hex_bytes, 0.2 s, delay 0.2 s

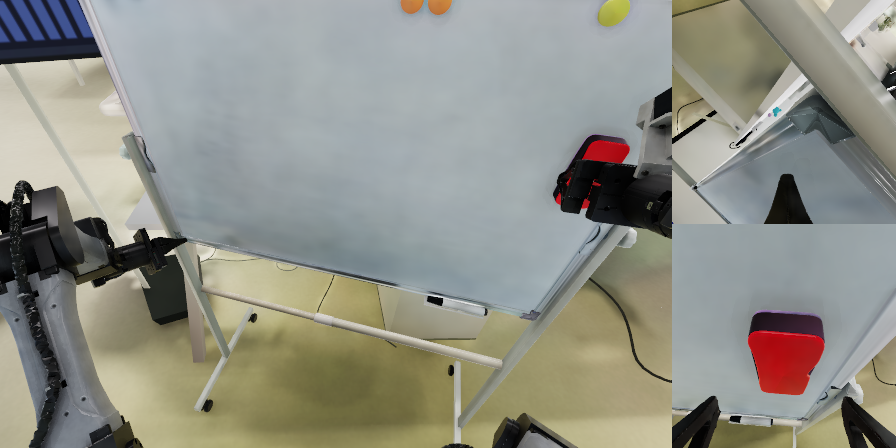R 356 248 353, 18 41 89, 98 0 -20, 92. L -372 587 568, 65 28 71, -41 -65 64, 0. Camera 676, 1 68 74, 100 -2 0

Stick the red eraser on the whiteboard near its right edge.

8037FE80580080080000080580780B7F87F7806FFF
